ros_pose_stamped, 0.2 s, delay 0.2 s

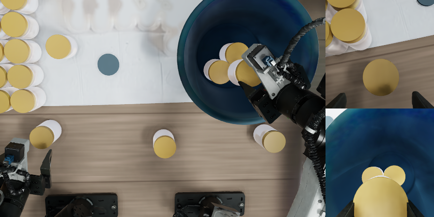R 384 -218 231, 35 38 -86, 68 -73 -4, 53. L 198 262 128, 56 -9 -83, -18 -98 -2, 74. Camera 431 -17 855, -18 -3 -98, 0 -100 3
right_pose: {position: {x: 0.3840, y: -0.2180, z: 0.2305}, orientation: {x: -0.898, y: -0.350, z: -0.240, w: 0.118}}
right_gripper: {position: 0.0533}
left_pose: {position: {x: 0.1983, y: 0.2616, z: 0.1281}, orientation: {x: 0.952, y: -0.088, z: 0.293, w: 0.018}}
left_gripper: {position: 0.0741}

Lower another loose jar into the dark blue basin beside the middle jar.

right_pose: {position: {x: 0.3700, y: -0.2288, z: 0.2269}, orientation: {x: -0.874, y: -0.386, z: -0.269, w: 0.121}}
right_gripper: {position: 0.0422}
left_pose: {position: {x: 0.1983, y: 0.2615, z: 0.1278}, orientation: {x: 0.952, y: -0.088, z: 0.294, w: 0.018}}
